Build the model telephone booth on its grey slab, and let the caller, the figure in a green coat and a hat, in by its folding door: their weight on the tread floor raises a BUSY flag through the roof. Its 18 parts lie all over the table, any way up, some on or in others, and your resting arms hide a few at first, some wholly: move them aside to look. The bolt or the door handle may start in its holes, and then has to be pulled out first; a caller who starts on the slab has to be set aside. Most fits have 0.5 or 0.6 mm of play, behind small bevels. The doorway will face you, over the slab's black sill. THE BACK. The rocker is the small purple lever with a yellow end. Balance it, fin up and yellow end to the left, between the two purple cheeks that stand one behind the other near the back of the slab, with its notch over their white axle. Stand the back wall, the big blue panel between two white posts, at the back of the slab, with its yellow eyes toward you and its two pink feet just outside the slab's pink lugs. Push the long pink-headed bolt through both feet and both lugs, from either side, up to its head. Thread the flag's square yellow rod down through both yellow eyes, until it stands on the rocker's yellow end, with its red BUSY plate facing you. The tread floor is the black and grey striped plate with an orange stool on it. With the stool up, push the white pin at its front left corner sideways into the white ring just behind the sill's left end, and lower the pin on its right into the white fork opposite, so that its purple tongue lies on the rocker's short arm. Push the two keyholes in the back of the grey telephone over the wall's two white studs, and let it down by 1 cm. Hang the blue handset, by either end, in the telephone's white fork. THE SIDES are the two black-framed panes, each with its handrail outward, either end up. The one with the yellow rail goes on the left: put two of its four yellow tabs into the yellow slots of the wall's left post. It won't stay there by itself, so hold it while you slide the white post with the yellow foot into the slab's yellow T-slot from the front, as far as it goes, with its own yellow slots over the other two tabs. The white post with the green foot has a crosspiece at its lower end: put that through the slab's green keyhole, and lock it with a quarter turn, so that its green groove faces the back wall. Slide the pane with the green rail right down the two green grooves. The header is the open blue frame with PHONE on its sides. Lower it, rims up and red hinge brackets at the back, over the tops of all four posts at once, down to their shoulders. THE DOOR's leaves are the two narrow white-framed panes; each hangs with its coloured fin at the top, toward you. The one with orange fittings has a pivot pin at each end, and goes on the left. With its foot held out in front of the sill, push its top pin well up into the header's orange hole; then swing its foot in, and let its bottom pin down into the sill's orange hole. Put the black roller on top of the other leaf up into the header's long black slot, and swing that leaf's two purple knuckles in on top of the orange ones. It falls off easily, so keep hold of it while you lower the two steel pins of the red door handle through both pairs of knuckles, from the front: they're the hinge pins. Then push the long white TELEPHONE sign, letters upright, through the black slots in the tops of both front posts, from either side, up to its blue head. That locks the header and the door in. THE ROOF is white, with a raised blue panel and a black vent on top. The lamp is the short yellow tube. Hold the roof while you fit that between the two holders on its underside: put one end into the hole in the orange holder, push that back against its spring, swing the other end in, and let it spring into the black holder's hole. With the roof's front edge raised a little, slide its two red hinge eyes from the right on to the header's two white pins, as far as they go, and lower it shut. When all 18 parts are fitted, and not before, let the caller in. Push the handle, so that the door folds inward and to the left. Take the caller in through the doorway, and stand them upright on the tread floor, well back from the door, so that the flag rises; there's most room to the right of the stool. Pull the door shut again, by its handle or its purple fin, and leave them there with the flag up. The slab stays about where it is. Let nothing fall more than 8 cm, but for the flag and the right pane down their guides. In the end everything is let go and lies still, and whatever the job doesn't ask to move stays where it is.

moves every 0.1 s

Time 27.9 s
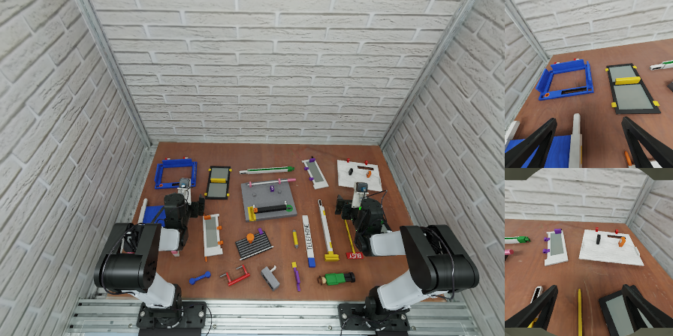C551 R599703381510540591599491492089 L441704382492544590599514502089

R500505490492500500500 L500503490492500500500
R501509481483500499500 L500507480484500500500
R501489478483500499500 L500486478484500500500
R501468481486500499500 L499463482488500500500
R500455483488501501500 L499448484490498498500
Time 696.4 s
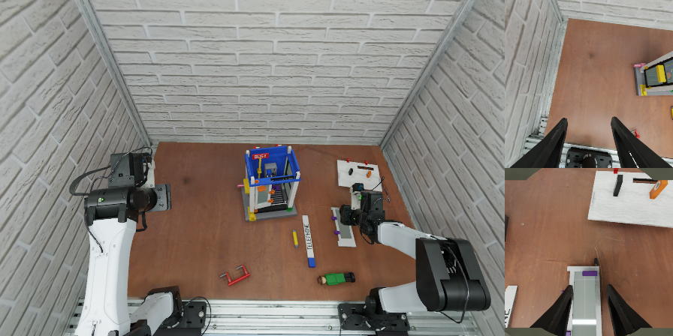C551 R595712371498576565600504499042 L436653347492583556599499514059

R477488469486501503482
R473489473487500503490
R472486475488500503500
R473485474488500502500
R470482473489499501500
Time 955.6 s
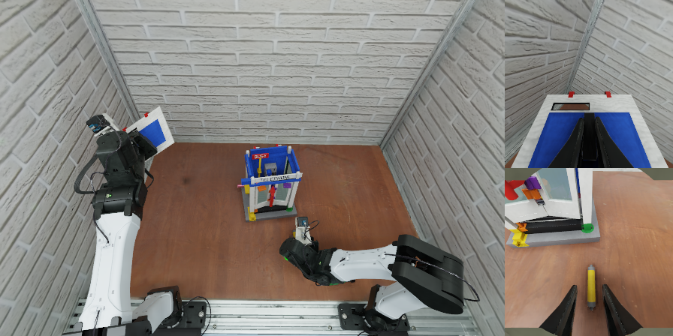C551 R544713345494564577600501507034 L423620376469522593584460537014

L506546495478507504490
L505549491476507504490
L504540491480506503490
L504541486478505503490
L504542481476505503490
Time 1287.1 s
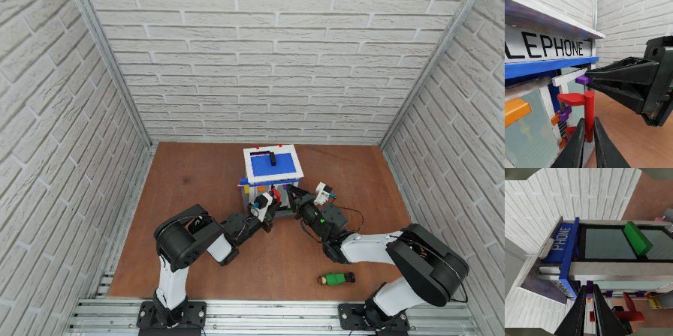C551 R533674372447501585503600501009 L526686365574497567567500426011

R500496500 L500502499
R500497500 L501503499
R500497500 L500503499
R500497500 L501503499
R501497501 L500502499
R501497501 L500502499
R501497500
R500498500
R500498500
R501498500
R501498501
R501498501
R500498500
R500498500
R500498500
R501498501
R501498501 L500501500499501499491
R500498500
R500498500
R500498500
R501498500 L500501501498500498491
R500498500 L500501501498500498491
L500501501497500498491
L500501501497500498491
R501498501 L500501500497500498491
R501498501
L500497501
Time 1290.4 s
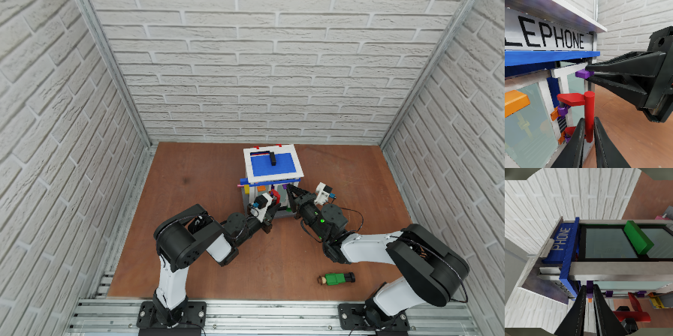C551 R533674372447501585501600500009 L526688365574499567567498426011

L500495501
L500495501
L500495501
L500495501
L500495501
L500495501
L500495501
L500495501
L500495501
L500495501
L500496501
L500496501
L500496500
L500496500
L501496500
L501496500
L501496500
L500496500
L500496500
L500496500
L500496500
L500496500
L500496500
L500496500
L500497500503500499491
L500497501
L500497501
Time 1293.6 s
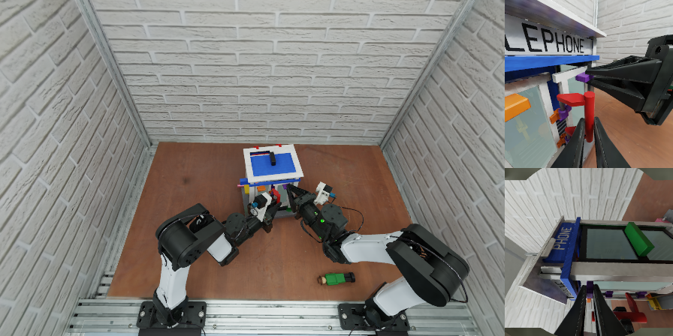C551 R533674372447501585504600501008 L527687365575496567566496425011

L500502500
L500502500
L500502500
hold
hold
L500502500
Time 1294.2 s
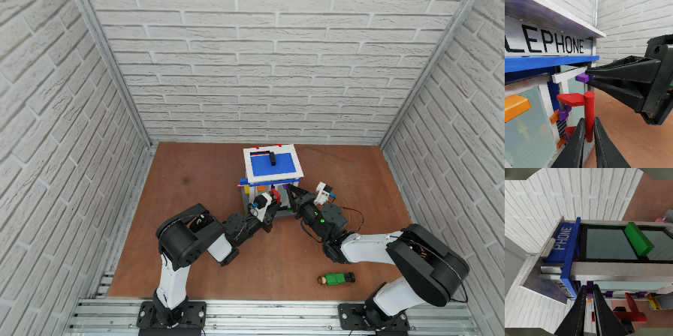C551 R533674372447501585504600501008 L527687365574496567567497425011

L500502500
L500502500
L500502500
L500502500
L500502500
hold
hold
L500502500
hold
L500502500
L500502500
hold
hold
L500502500
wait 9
R500499500
R500500500500501501493 L501502501
L501502501500500501491
L501502501
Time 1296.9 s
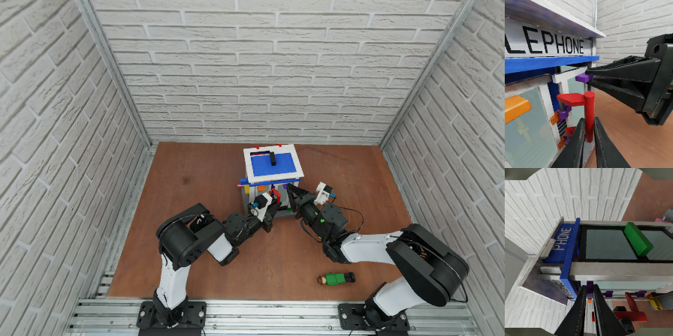C551 R533674372448501585503600501008 L527687365574496567567498426011

R500500500501502501493
R501501500 L501502501
L501502501
R502501500500503500493 L501502500499500501491
R502501500 L501502500
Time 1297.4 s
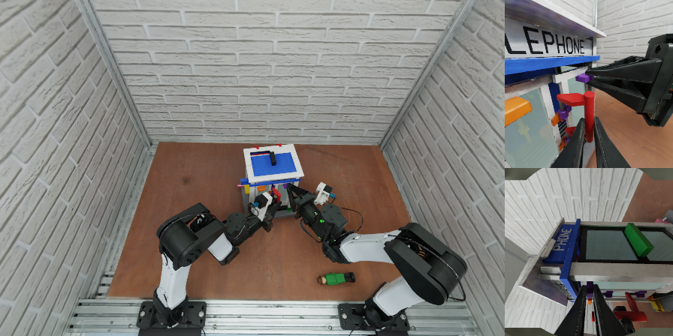C551 R534674373449500586502600501008 L527687366574496567567499426011

R502501500 L501502499
R502501500 L501502499
L501502499
hold
hold
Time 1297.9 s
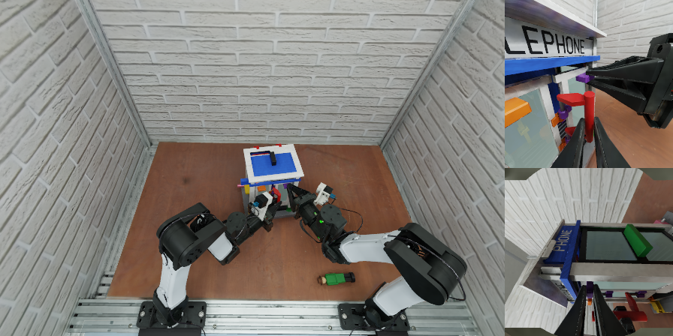C551 R534674373450500587502600501008 L527687366574496567567499426011

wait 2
L499496500
L499495500
L500495499
L500495499
L499495499
L499495500
L499495499
L500495499
L499495500
L499496500
L499495500
L500496499
L500496500
L500496500
L500496500
L500496500
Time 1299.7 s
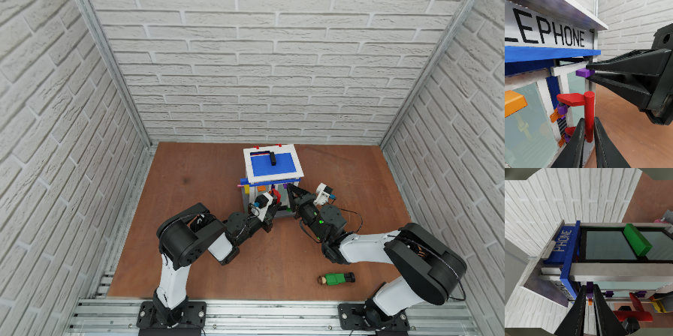C551 R534674373450500587501600501009 L527688366574499567567499426011

L500496500
L500496500
L500496500
L500496500
L500496500
L500496500
L501496500
L501496500
L501496501
L500496501
L500496501
L500496501
L500496501
hold
L501506501
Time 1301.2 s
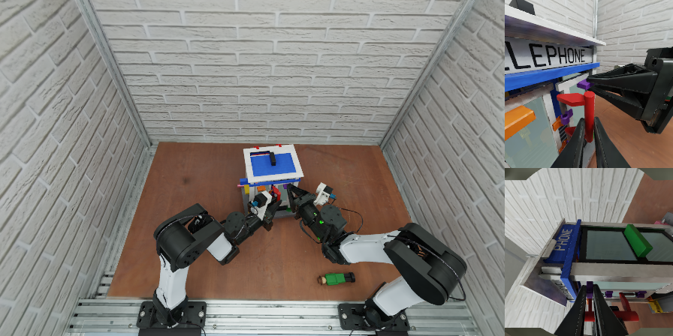C551 R534674372450500586504600502008 L527684366574493567567498426011

L501512501498500504491
L501513501498500504491
L501513501498500504491
L502513501498500504491
L501512501498500504491
L501511501498500503491
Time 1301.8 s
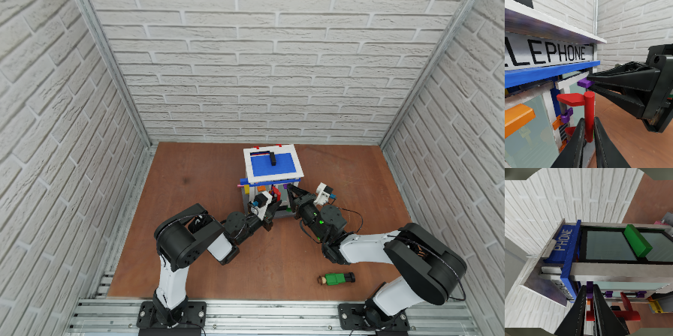C551 R534674372450500587503600502008 L527685366574495567567499426011

L501509501
L501506500
L500505500
L499502500
hold
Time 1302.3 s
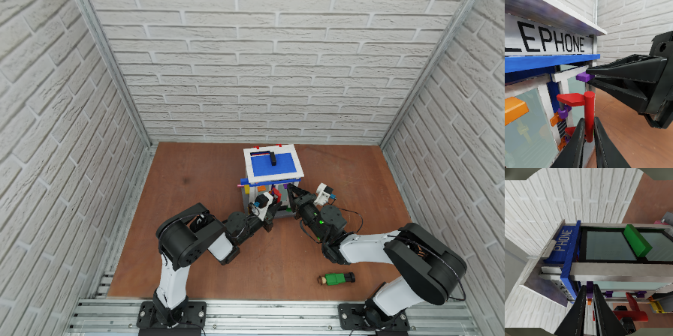C551 R534674373450500587502600502009 L527687366574497567567499426011

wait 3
R499501500500501500492 L500499500
hold
R499500500500503500492 L500499501
R501500501500504500492
R500501501500505500492 L500499502
R500501501500505500492 L500499502
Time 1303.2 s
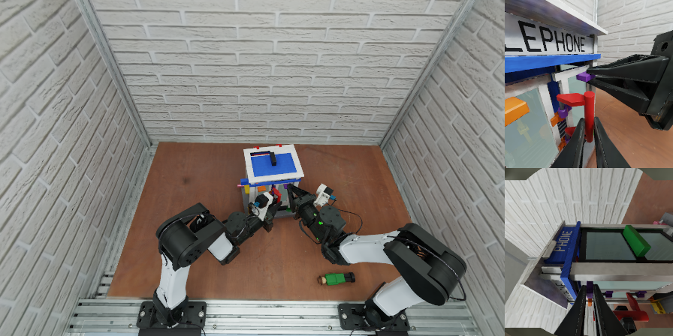C551 R534674372452500588502600501009 L527687366574497567567499426011

R500501502500505499492 L500499502
R500500502500505499492 L500499503
R500500503500505499492 L500499503
R500500503500505499492 L500499504
R500500503500505499492 L499499504
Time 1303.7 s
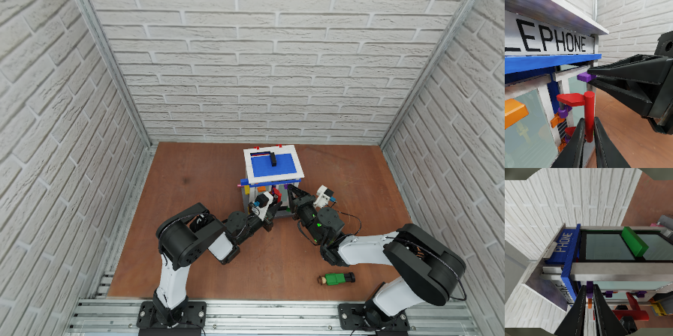C551 R534674372456500590501600501009 L527687366575497567567499425011

R499500504500505499492 L499499504
R498500504500506499492 L499499504
R499500504501506499492 L499499504
R499500503501505499492 L499499504
R499500502501504499492 L500499503
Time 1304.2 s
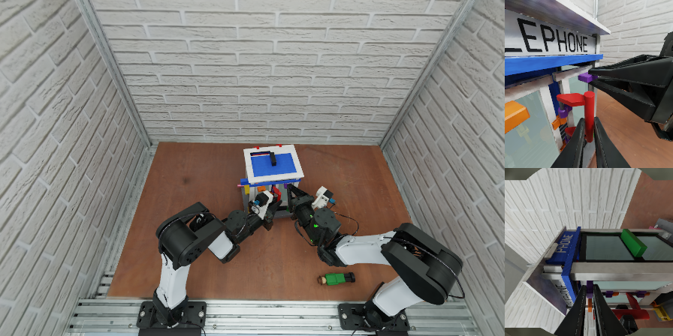C551 R534674372461500592501600501009 L527687367574497567567499426011

R499500502501504499492 L500500502
R499500502501504499492 L500500502
R499500502501504499492 L500500502
R500500502501504499492 L500499502
R500500502501504499492 L500499502
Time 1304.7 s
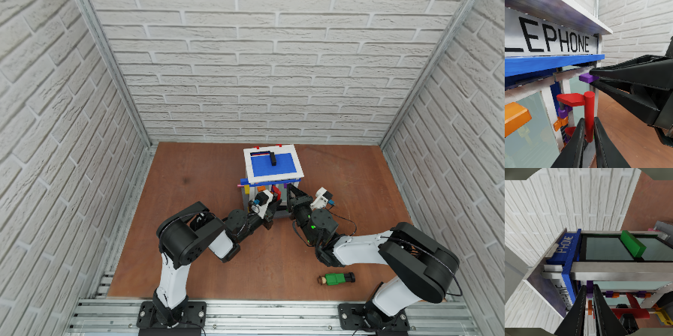C551 R534674373465500594501600501009 L527687368574497567567499426011

R500500502501504499492 L500500502
R500500502501503499492
hold
hold
hold
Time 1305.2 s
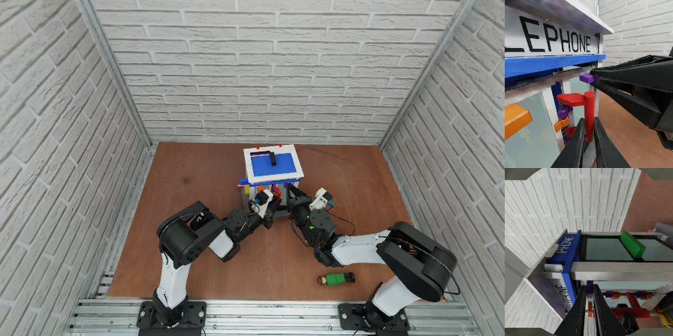C551 R534674373467499595501600501009 L527687369574497567567499426011

hold
hold
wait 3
R500501500 L499499499
R499501500500499499492
L499500498
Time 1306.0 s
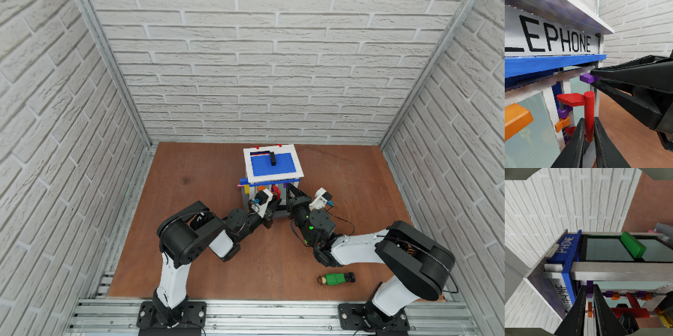C551 R533674373468499595502600502009 L527687369574497567567499426011

L499500498
R498501499 L499499498
R498501499500497499492 L499500498
R498502499500497499492 L498500498
R498502499 L499500498
R498502499 L499499498
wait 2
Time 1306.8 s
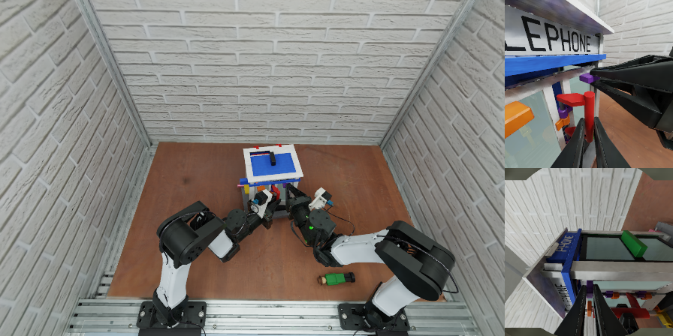C551 R533674373466499594502600502009 L526687369574497568568499426011

hold
hold
hold
hold
hold
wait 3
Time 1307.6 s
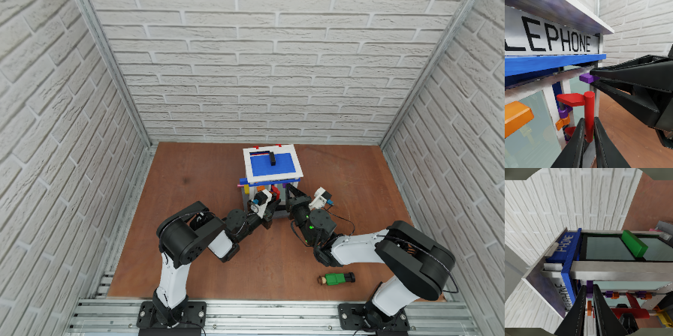C551 R533674373466499594502600502009 L526687369574497568568499426011

hold
R501502500
R501502500
R501503500499499500492
R501503500 L500500500
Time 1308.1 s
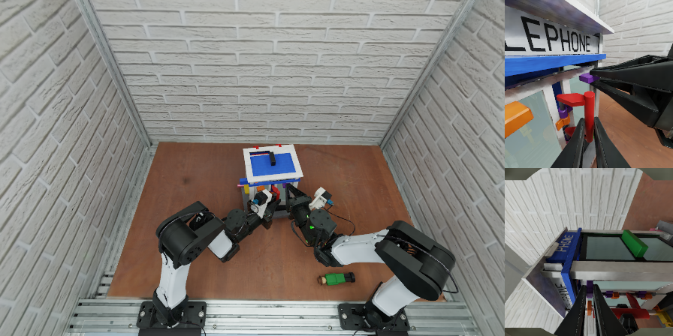C551 R533674373465499594502600502009 L526687368574497567567499426011

R501503500 L500501501
R500504499
R500504499499499500492 L500502501
R500504500 L501503500
R500504500 L501503500
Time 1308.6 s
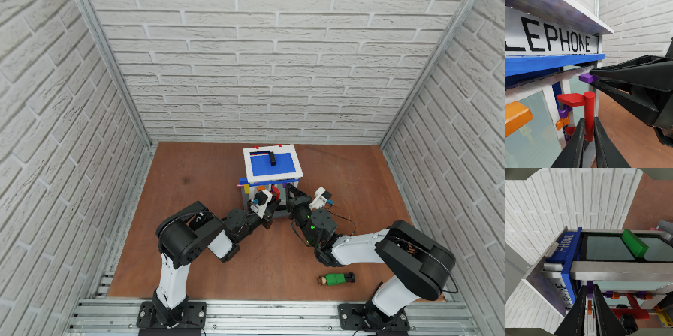C551 R533674373464498593502600502009 L526687368574497567567499426011

R500504500 L500504501
R500504500 L500504502
R500504500 L500505502
R500504500 L500505501
R500504500 L500506501
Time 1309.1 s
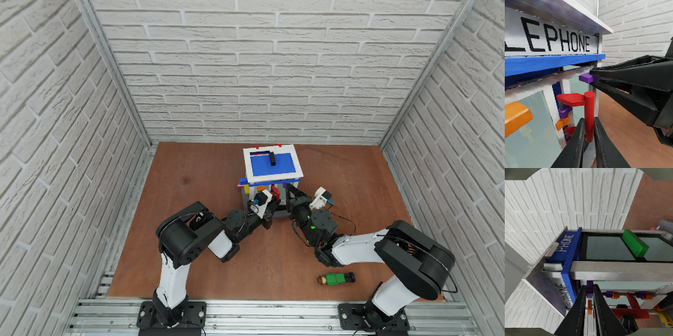C551 R533674373464498593502600503009 L526687368574497567567499426011

R500504500 L500506502
R500504500 L500506502
R500504500 L500506502
R500503500 L500506502
R500503500 L500506502
R500503500 L500506501
R500503500 L501505501
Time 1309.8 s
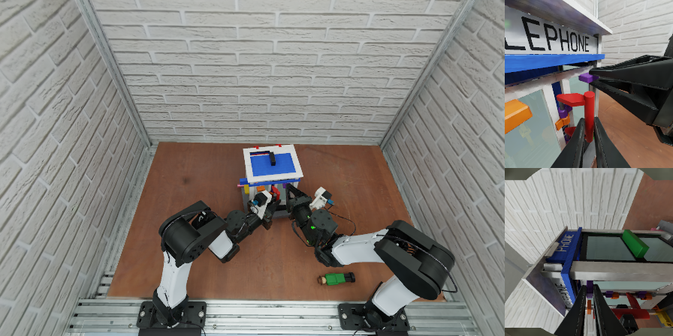C551 R533674373464498593502600503009 L526687368574495567567500426011

R500503500 L500505501
R500503500 L500505501
R500503500 L500505501
R500503500 L501505501
R500503500 L500505501
R500503500 L500505501
R500503500 L500504501
R500503500 L500504501
R500503500 L500504500
R500503500 L500504500
R500503500 L500504500
R500502499 L500504500
R499502499 L500504500
R499502499 L499504500
R499502499 L499504501
R499502499 L499504500
R499502499 L500504500
R499502499 L500503500
L499504500
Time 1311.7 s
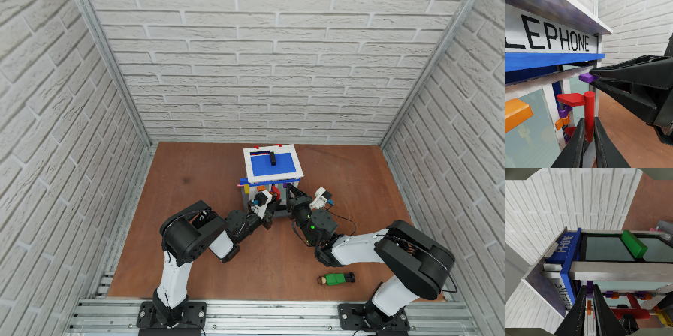C551 R533674373464498593501600502008 L527688368574496567567499426011

L499503500
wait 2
R500501500
L500500499
R500500500 L500499500500500501491
hold
R500500500 L500498500
R500499500 L500497500500500502491
L500496500
L500495500
L500494499
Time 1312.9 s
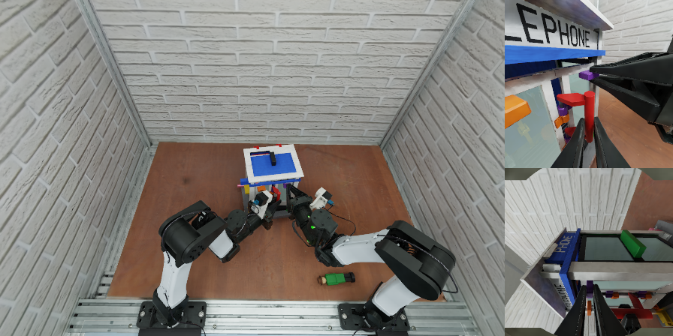C551 R533674373464499593501600501008 L527688368574498567567499426011

L500494499
L500493500
L500493500
L500493500
L500493500
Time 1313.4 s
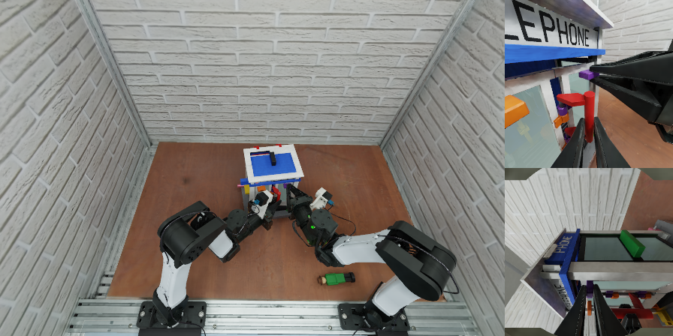C551 R534674373465499594500600501008 L527689368574499567567499426011

L500494500
L500494500
L500494500
L500494500
L500494500
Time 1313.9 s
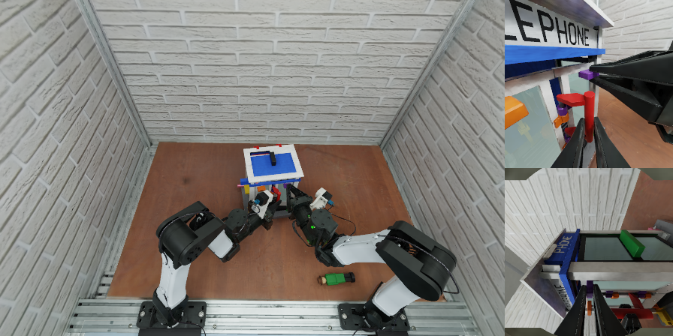C551 R534674373465499594500600501009 L527689368574500567567499426011

L500495500
L500495500
L500495500
L500495500
L500495500
L500496500
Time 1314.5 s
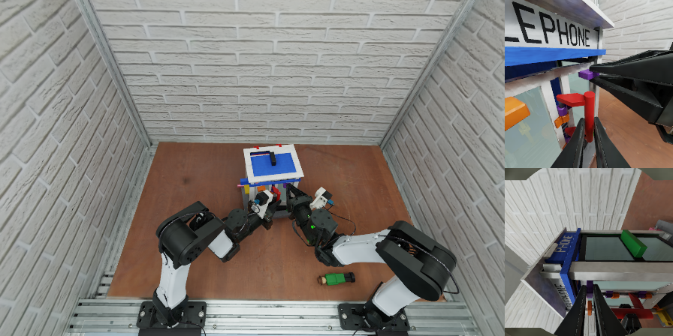C551 R533674373464499593501600501009 L527688368574500567567499426011

L500496499
L500496499
L500496499
L501496500
L501497499
L501497499
L501497500
L500497500
L500497500
L501497499
L501498500
L500499500
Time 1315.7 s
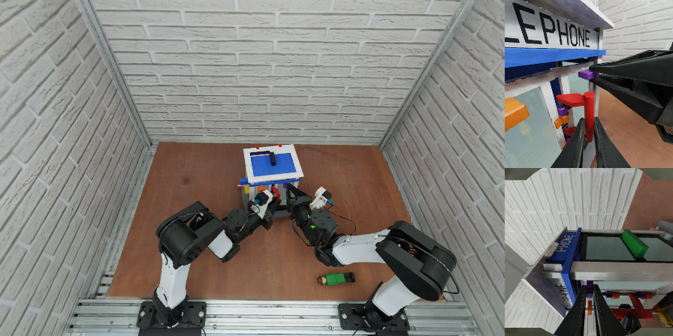C551 R533674373464499593502600502008 L526688368574499567567499426011

L500500500
L500501500502500499491
L500501500502500499514
L500501500502500499511
L500501500502500499508
L500504500
L500507500
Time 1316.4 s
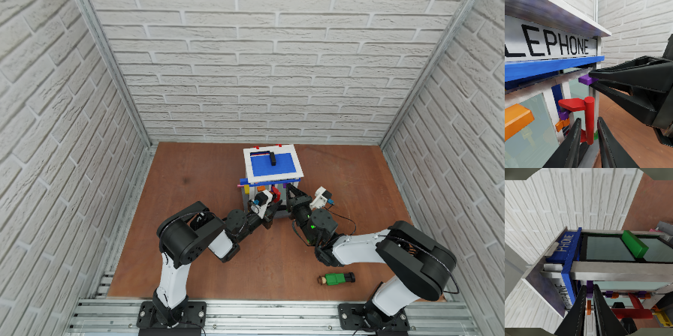C551 R533674373464499593503600502008 L526687368574496567567501426021

L500507500
L500505500
hold
hold
hold
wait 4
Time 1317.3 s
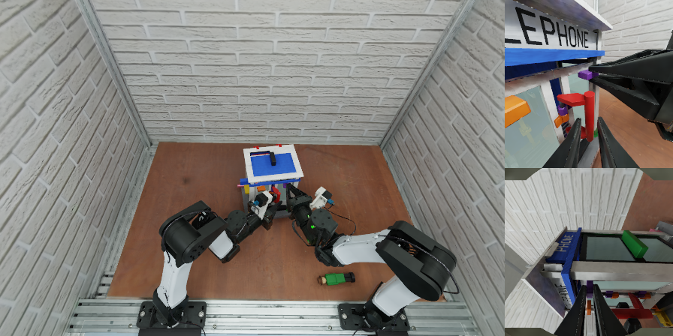C551 R533674373464499593503600502009 L526688368574497567567501426021

hold
hold
hold
hold
hold
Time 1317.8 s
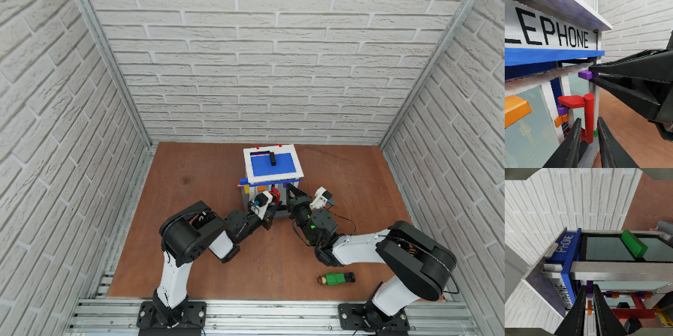C551 R533674373464499593502600502009 L526688368574497567567501426021

hold
hold
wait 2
R499501500 L500500499
R499501500500500499514 L500500499500500500508
R499501500500500499512 L500500500500500500508
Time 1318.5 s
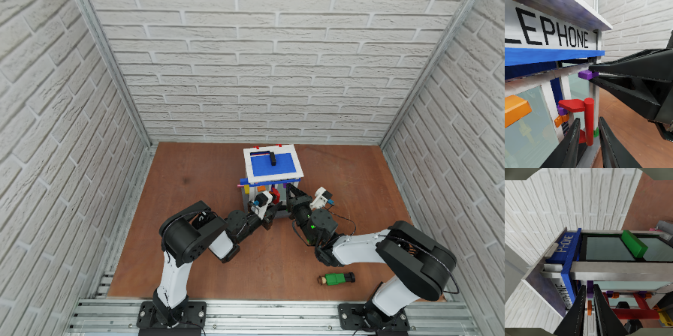C551 R533673373464498593501600502015 L526688368574497567567501426026

R499501500500500499510 L500500500500500500505
R499503500
R499504501
R499504501
R499504500
R499504500
R500503498 L497500497
R501503496 L494500495
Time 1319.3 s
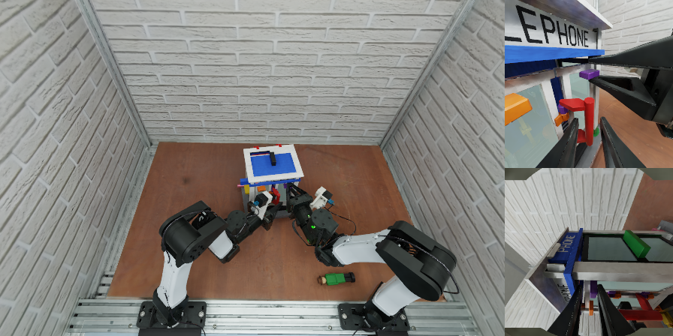C551 R533673373464498593501600503020 L526689368574498567567501426028

R502503493 L490499491
R503503491 L489494489
R505503486 L485490485502500498500
R507500483 L482484483504500497500
R506498486 L486479488505501496500
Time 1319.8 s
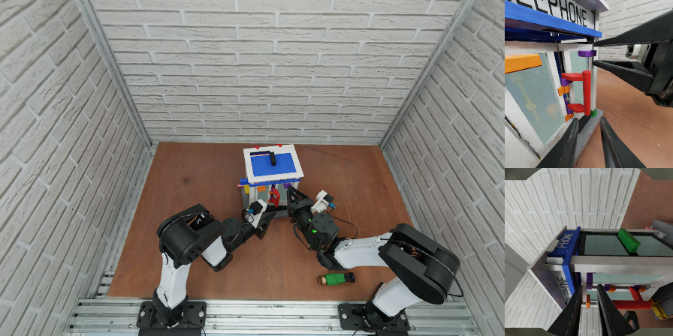C551 R534674370464499593502600502020 L520694362574504567567500426028

R507498487 L487477491506501495500
R507499487 L488479492505501495500
R506501487 L490482491505501496500
R506499487 L495483494505501496500
R506500488 L498484498505500495500
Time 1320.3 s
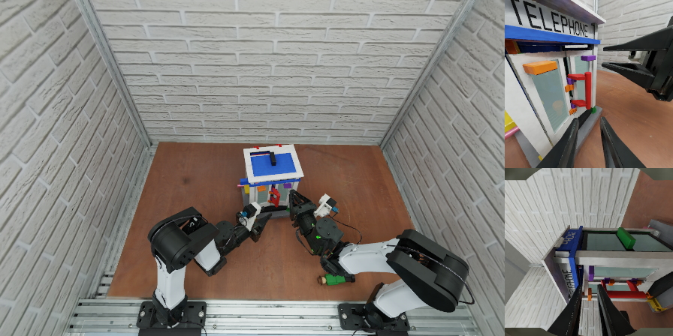C551 R536674366464499593502600502020 L517692359574503567567500426028

R506501487 L499485500505500496500
R505500490 L499486500505500496500
R505501491 L499485500505500496500
R505500491 L499485500505500496500
R506502489 L499487500504500496500
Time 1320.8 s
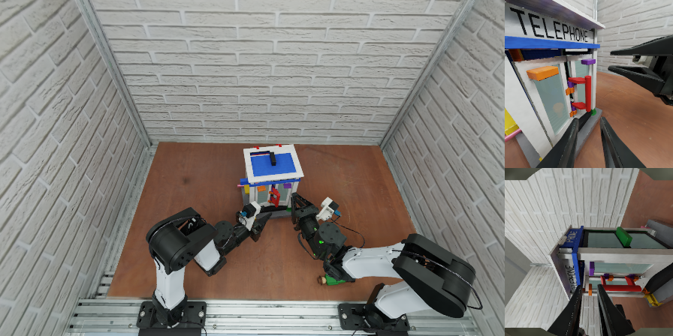C551 R537673363464498593501600502020 L517690359574501567567500426028

R505501489 L500492500503500497500
R505502492 L500496500502500498500
R503502495
R503503496
R502503496
